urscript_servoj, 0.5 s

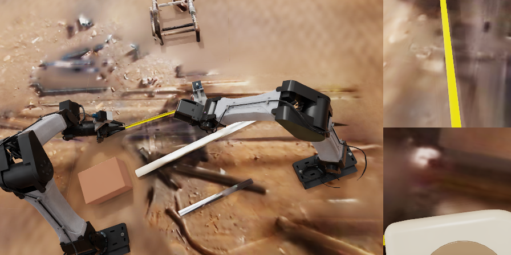R joints 55 123 82 -31 30 57, 330 -78 24, 55 -8 -83, -12 -99 1, 69. L joints -3 132 81 -46 62 98, 372 234 23, -9 -88 -46, -99 11 -1, 15. Camera -10 0 856, 32 -2 -95, -31 -95 -9
servoj([0.9558, 2.1497, 1.4284, -0.5487, 0.5191, 0.9888]) # right
rq_move(68) # right
servoj([-0.0438, 2.3024, 1.4174, -0.8041, 1.0876, 1.7079]) # left
rq_move(215) # left

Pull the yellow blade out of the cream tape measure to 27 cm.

servoj([0.9547, 2.1436, 1.4235, -0.5457, 0.5212, 0.9891]) # right
rq_move(105) # right
servoj([-0.0438, 2.3024, 1.4135, -0.8041, 1.0876, 1.7080]) # left
rq_move(255) # left
